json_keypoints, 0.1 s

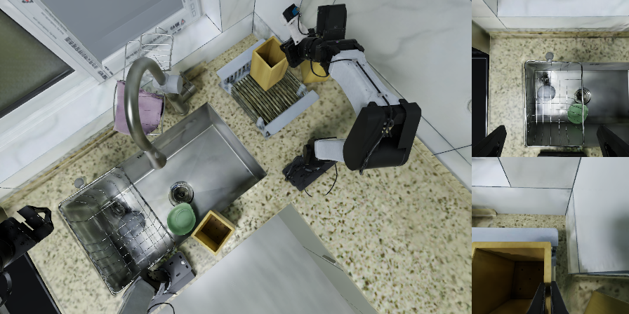R 334 -435 169, 73 3 -68, 4 -100 -1, 7. L 270 357 317, 45 1 -89, 0 -100 -1, 95. Camera 39 -16 822, 16 -12 -98, -61 -79 0
{"right": {"points": [245.9, -439.0, 250.8, 333.5, -421.4, 169.5, 334.6, -448.8, 169.4]}, "left": {"points": [215.6, 356.3, 424.2, 270.4, 300.0, 316.9, 270.0, 414.6, 317.8]}}

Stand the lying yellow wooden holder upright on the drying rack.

{"right": {"points": [245.0, -439.4, 240.2, 331.9, -425.1, 158.1, 332.7, -445.1, 157.8]}, "left": {"points": [215.5, 356.2, 424.2, 270.3, 300.0, 316.9, 269.9, 414.6, 317.8]}}
